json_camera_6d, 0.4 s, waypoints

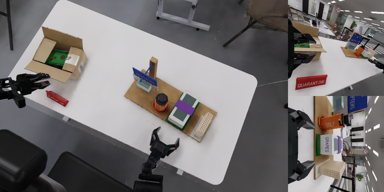R 121 172 1304, 51 -70 50, 85 51 -16, 93. L -445 -73 1260, 80 -24 54, -17 79 59, 30. Camera 1340, 0 -31 -95
{"right": {"position": [0.121, 0.172, 1.304], "rotation": [0.146, -0.507, -0.850, 0.845, 0.510, -0.159], "gripper": 0.093}, "left": {"position": [-0.445, -0.073, 1.260], "rotation": [0.569, 0.566, -0.596, -0.168, 0.790, 0.590], "gripper": 0.030}}

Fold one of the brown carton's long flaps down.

{"right": {"position": [0.121, 0.172, 1.305], "rotation": [0.146, -0.506, -0.850, 0.845, 0.511, -0.159], "gripper": 0.094}, "left": {"position": [-0.438, -0.076, 1.287], "rotation": [0.557, 0.605, -0.569, -0.194, 0.761, 0.619], "gripper": 0.031}}
